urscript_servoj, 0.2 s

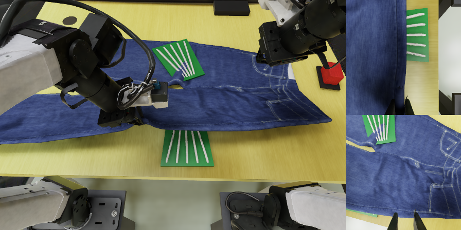R joints 10 71 80 -73 -2 -5, 269 -177 255, 44 12 -89, 26 -97 0, 16. L joints -20 71 54 -64 25 68, 188 86 136, 1 -44 -90, -100 0 -1, 10. Camera -55 3 558, 52 1 -86, 2 -100 0
servoj([0.1687, 1.2359, 1.4036, -1.2736, -0.0335, -0.0826]) # right
rq_move(210) # right
servoj([-0.3502, 1.2347, 0.9466, -1.1091, 0.4325, 1.1840]) # left
rq_move(228) # left

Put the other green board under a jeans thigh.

servoj([0.1021, 1.2786, 1.4338, -1.2818, -0.1059, -0.2317]) # right
servoj([-0.3915, 1.1440, 0.8332, -1.0700, 0.4564, 1.1211]) # left
rq_move(255) # left
